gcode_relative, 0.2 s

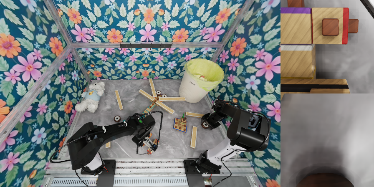R 260 -438 22, -1 2 -100, -90 -43 0, 50. L 132 39 61, -15 -19 -97, -76 65 -1, 35. Camera -46 62 799, 62 0 -78, 0 -100 0

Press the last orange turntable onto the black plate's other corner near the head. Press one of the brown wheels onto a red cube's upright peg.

T1 G91 G1 X-12.0 Y11.1 Z30.3 A1.0 B2.5 C0.0 S7.6
T2 G91 G1 X-0.2 Y2.1 Z5.0 A0.2 B-0.2 C0.0 S35.2
